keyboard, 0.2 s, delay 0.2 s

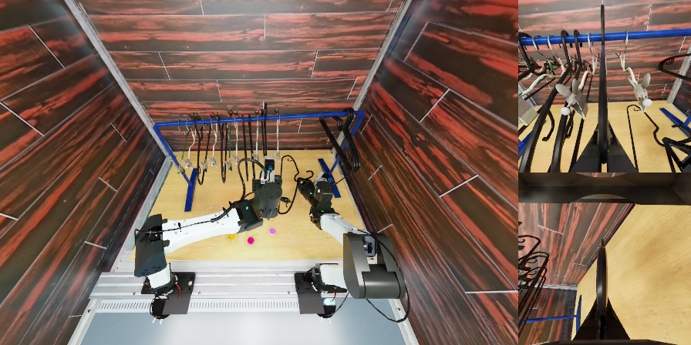R 198 637 455, -26 28 92, 51 85 -11, 4. L 22 465 390, -3 3 100, 100 5 3, 3. Camera 796, 0 79 62, 100 0 0

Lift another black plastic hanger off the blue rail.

R> x4 L> d1 x3
